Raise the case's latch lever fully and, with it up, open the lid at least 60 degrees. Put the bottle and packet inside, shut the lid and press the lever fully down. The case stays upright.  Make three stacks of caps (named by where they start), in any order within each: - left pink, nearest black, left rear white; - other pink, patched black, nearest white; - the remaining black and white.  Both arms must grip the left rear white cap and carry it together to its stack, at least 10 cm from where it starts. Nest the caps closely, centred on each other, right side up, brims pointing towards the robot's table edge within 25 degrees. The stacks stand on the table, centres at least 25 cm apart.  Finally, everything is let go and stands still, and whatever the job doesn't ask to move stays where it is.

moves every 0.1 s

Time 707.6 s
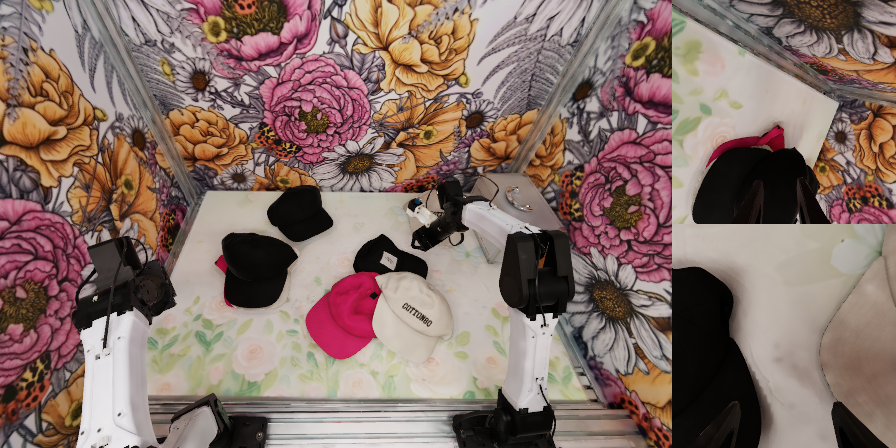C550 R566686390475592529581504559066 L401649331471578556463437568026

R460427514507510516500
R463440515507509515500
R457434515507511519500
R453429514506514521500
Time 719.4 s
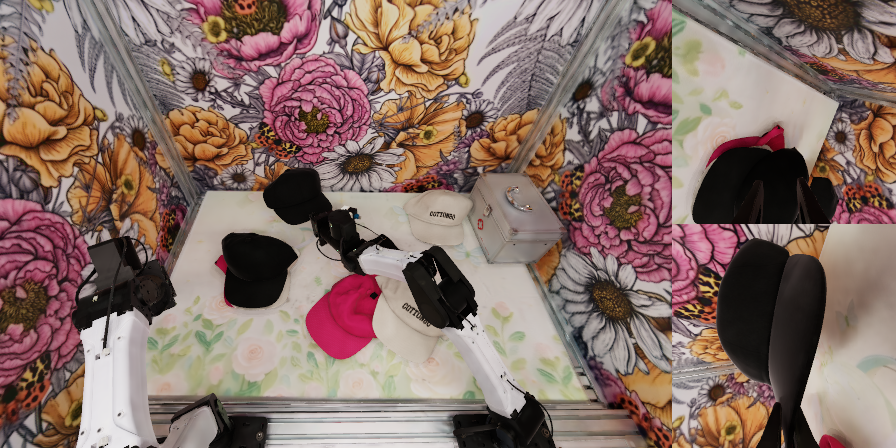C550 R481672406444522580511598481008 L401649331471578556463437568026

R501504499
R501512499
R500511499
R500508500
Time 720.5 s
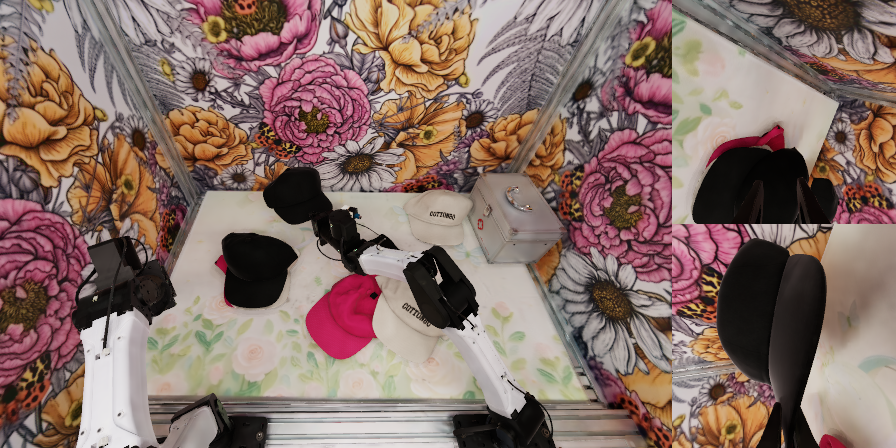C550 R481672406445522580511597481008 L401649331471578556463437568026

R499505500
R499505500
R500504501
R500503500
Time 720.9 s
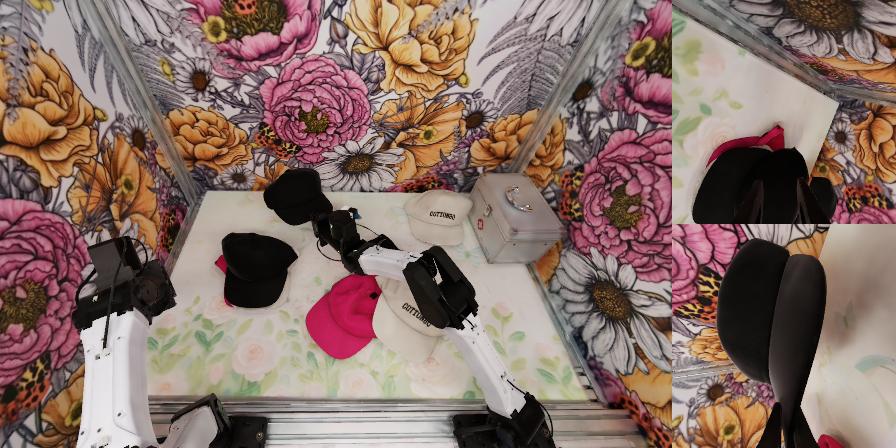C550 R481673406445523580512597480008 L401649331471578556463437568026

hold
hold
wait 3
R514496499501502499493
R530494499501504498493
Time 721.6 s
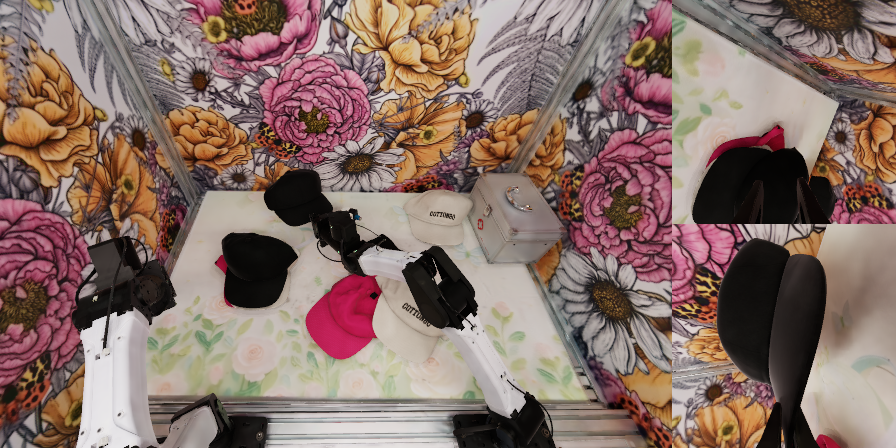C550 R482676405445525580513597479008 L401649331471578556463437568026

R532493497501504498493
R540477500503507499493
R543457504508508501493
R546448502509508502493
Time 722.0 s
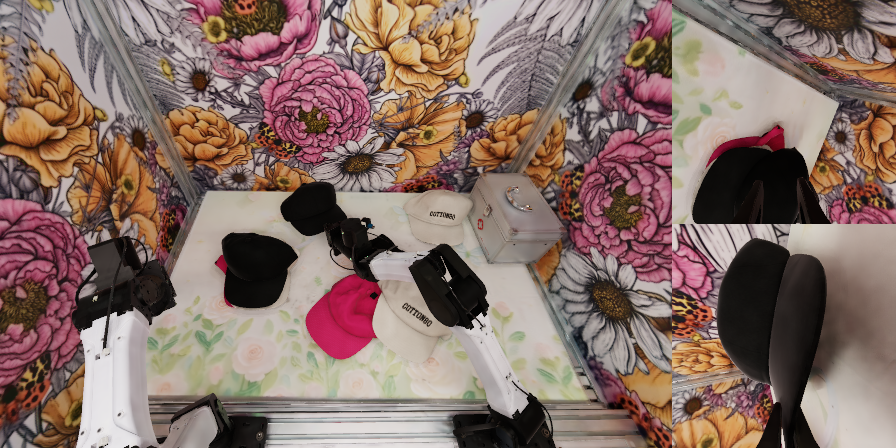C550 R494682403451532581518595473008 L401649331471578556463437568026

R533451503510506503493
R535458503509506502493
R537465501507507500493
R545470497506508498493
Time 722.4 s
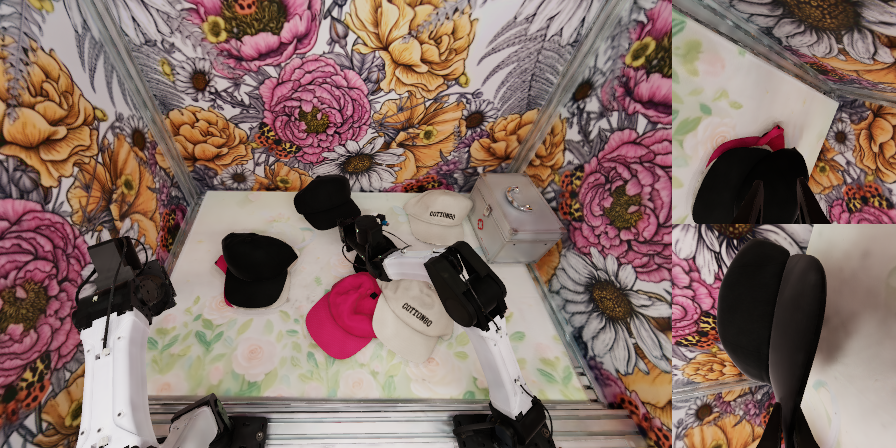C550 R505677403456530585518595475008 L401649331471578556463437568026

R536468500506506500493
R537465501507507500493
R539465500507507500493
R546467497506507499493
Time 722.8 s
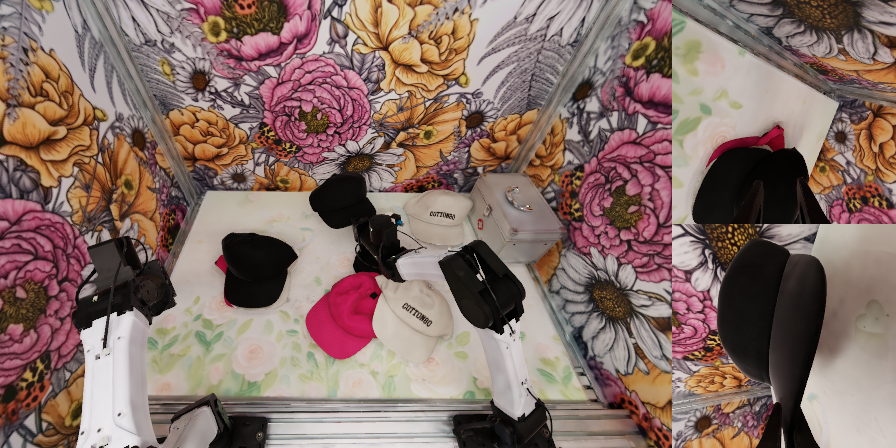C550 R516674402463531588519595475008 L401649331471578556463437568026

R536469499506506500493
R537468500507506500493
R538470498507506499493
R544471495506507498493
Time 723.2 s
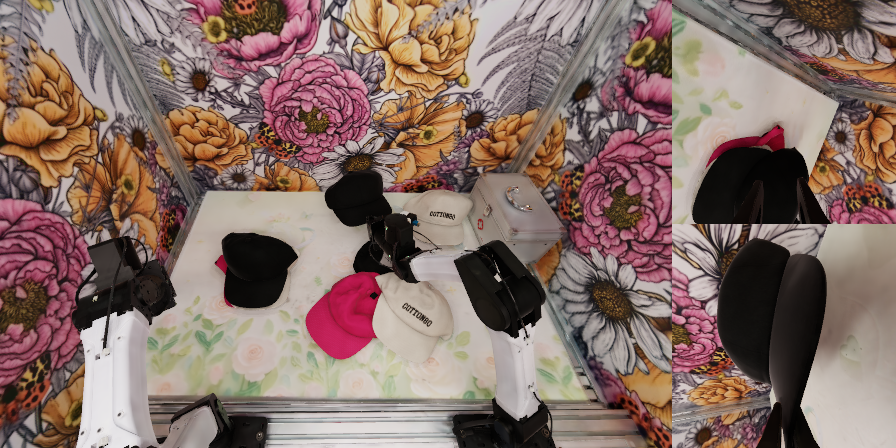C550 R528672402469530590520595475008 L401649331471578556463437568026

R536471498506506499493
R536470498507506499493
R537471496507506499493
R545473494506507498493
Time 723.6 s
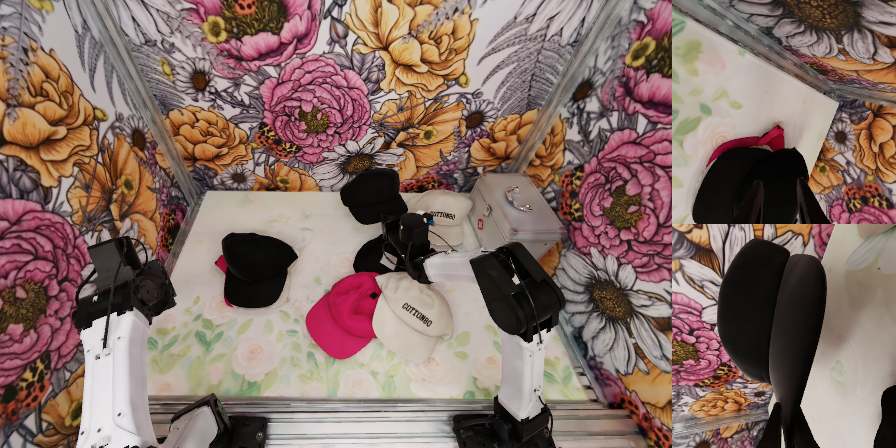C550 R539669401475530592521594475008 L401649331471578556463437568026

R536473497506506499493
R536472497506506499493
R537472496506506498493
R543474493505506497493
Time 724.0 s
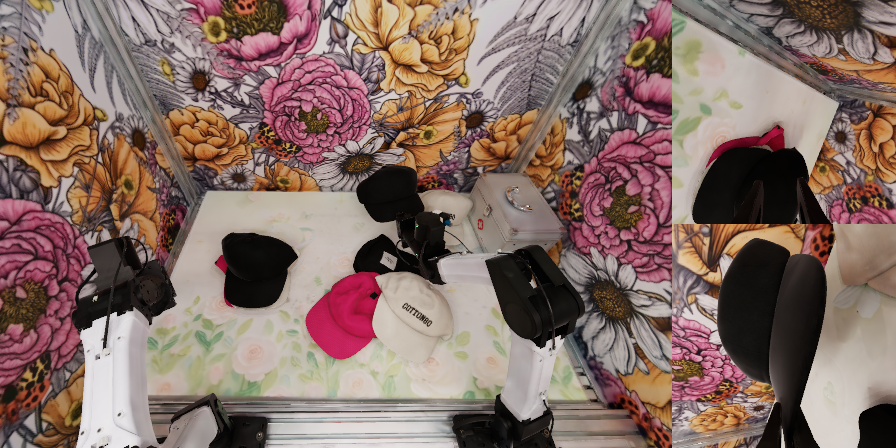C550 R549667401481529594522594475008 L401649331471578556463437568026

R536476495505505498493
R535476495505505498493
R535478493505504498493
R541478492505505497493
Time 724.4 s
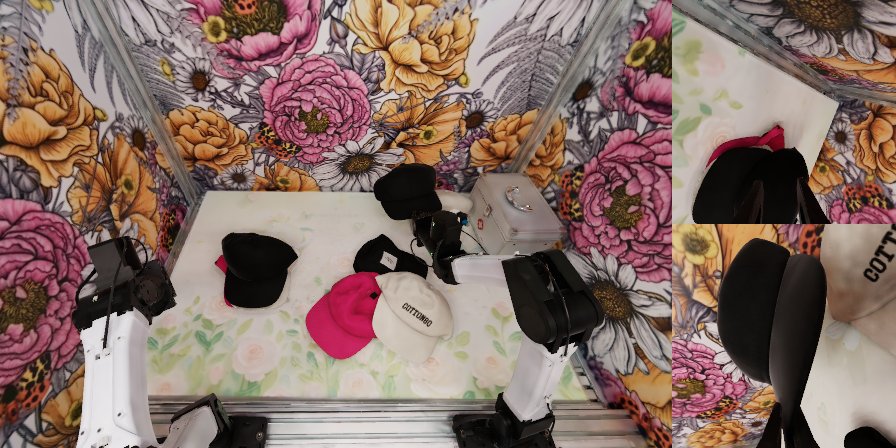C550 R561664400488528595523594475008 L401649331471578556463437568026

R533478494505504498493
R533476495506504498493
R530477493505503498493
R531478492505504498493
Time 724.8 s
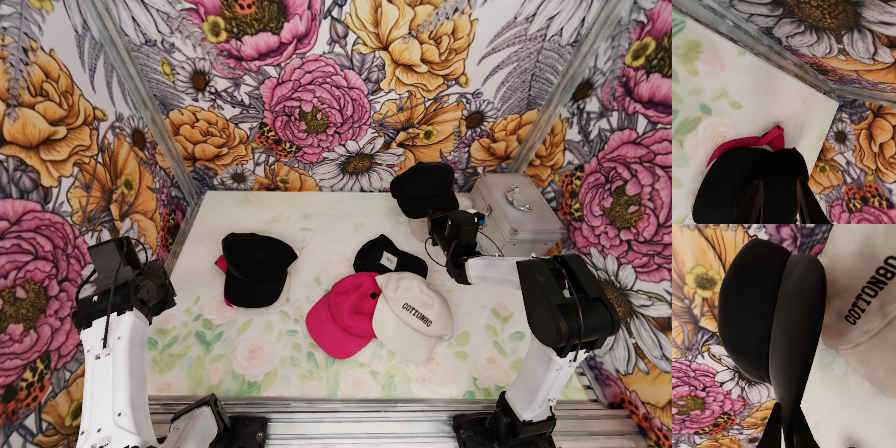C550 R573662400495528596524594474008 L401649331471578556463437568026

R532478493505504498493
R520480494505502498493
R515482494504501499493
R513483494504500499493
